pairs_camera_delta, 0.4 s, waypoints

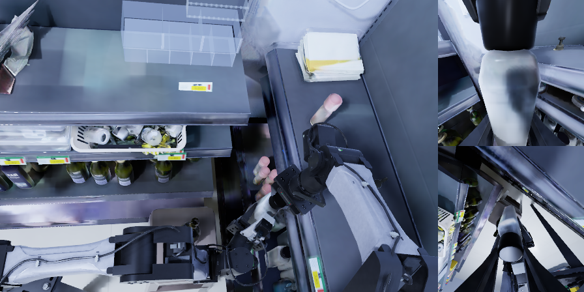R 153 130 815, -29 40 87, 60 78 -16, 40. L 116 181 910, 54 -68 50, 79 62 -1, 42. Camera 828, 18 -45 -88

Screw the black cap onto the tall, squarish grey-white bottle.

R: position x=-1 y=+2 z=+1 rotation rx=-11.8 ry=+15.3 rz=+32.7 grip=-6 | L: position x=-1 y=+0 z=+0 rotation rx=-0.1 ry=+1.2 rz=+0.0 grip=-42
